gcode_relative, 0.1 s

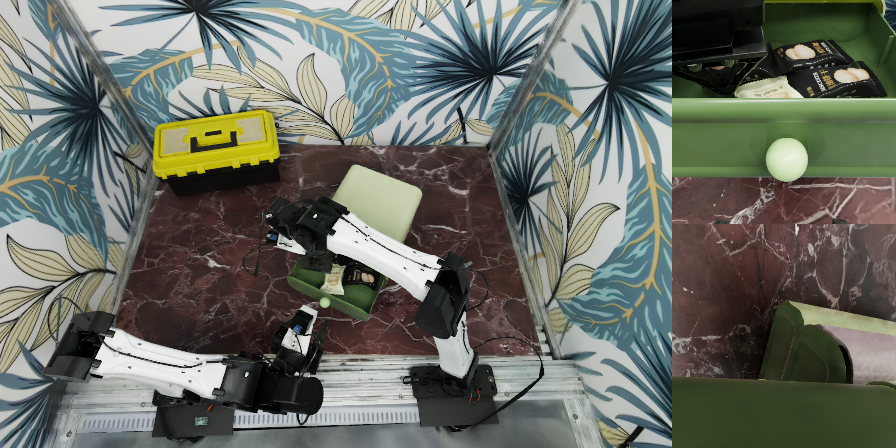R 271 3 186, 31 -6 -95, 93 -19 32, 54. L 103 24 188, 84 -43 -35, -45 -89 0, 44. Camera -111 -10 962, 50 -2 -86, -3 -100 1

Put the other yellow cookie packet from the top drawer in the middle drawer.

T1 G91 G1 X0.0 Y-0.4 Z-0.1 A0.0 B0.0 C0.0 S55.3
T2 G91 G1 X0.0 Y0.0 Z0.0 A0.0 B0.0 C0.0 S44.2
